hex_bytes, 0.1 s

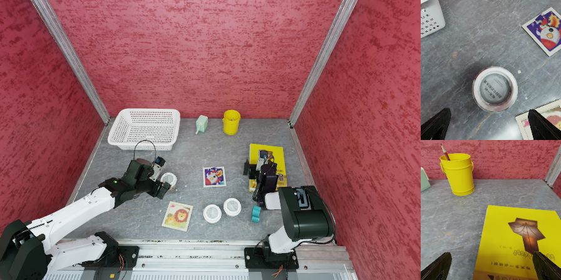R 233 781 502, 4 33 94, 100 -3 -3, 93. L -207 761 386, 31 78 54, 85 2 -53, 93. Camera 866, 1 78 63, 100 -1 0

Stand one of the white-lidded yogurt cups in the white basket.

80080080080080080000B800800800800800800000
